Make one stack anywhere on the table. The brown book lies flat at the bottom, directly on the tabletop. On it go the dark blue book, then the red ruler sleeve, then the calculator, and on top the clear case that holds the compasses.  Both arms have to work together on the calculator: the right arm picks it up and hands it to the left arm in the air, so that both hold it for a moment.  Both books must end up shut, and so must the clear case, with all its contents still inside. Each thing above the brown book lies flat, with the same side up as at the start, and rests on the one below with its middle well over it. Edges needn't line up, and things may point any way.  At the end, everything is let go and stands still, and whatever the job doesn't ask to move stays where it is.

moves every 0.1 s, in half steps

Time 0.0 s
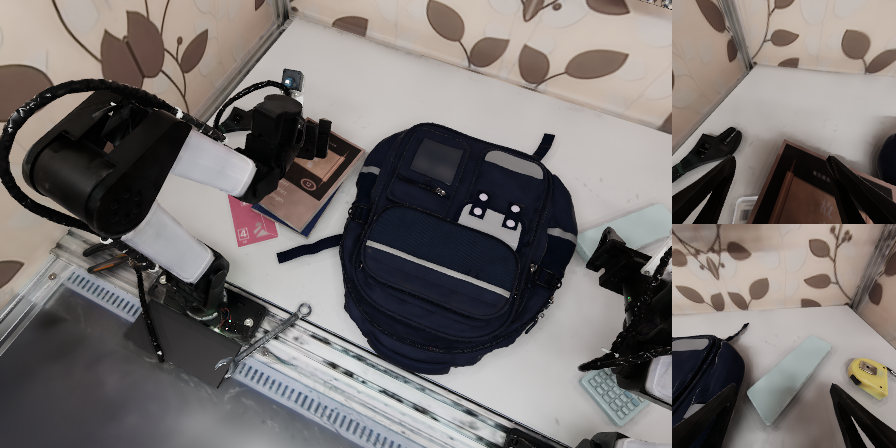C560 R622654328537528589591508459093 L484654395518543589597504478093

L499496497494504495494
L498490495488510488494
L493484490481518480488
L494474489476522471491
L494476484471528467487
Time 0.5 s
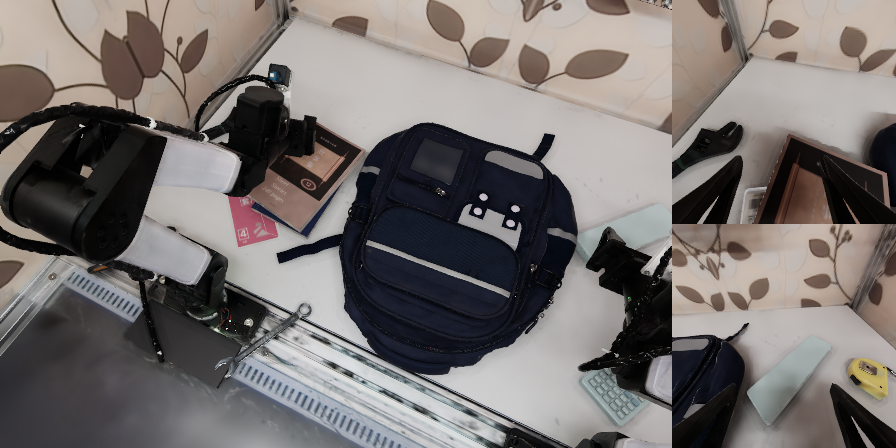C560 R622654328537528589591508459093 L481653394524548584597497474079

L497484477466532465491
L497494468464536464486
L498496462462540463491
L497496459465542462486
L495492458467542461491
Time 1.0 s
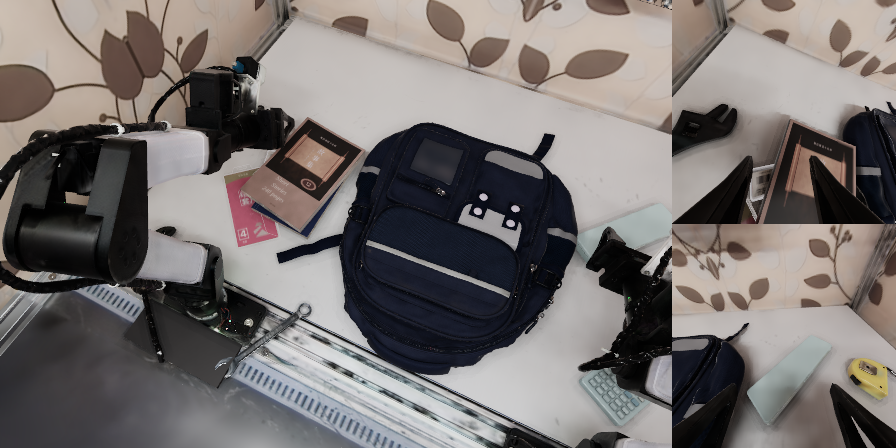C560 R622654328537528589591508459093 L473653390547558567588468466056

L497496454469544462486
L497502453467546461491
L496508452467546461494
L496506452468544459500
L496506452471544458500
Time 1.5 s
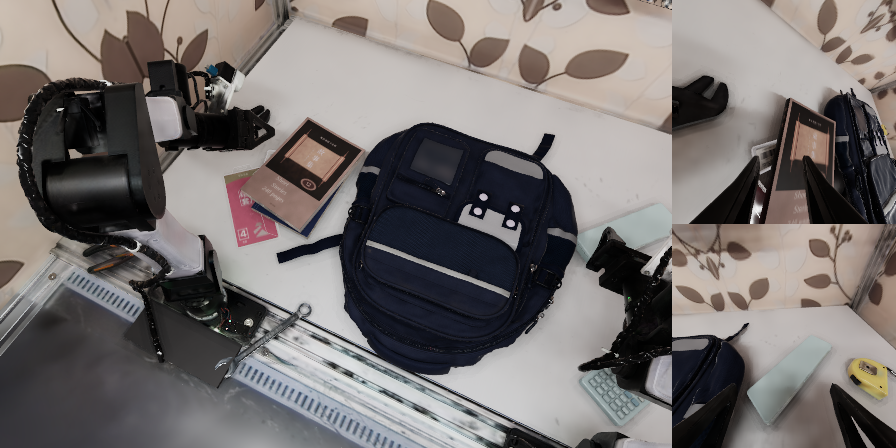C560 R622654328537528589591508459093 L467656386568558544573443462044

L497506453472542456500
L507498457481532465500
L510494458483528466500
L511490461485526467500
L505494474483522466500
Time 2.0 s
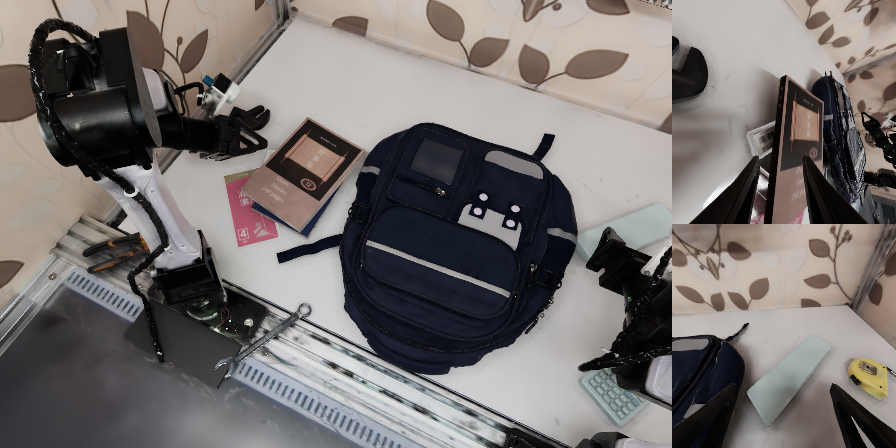C560 R622654328537528589591508459093 L465660383582552523557429459044

L505492474485514471500
L511488472485512471500
L511486476485512471500
L507490485483512470500
L505492485479510469500
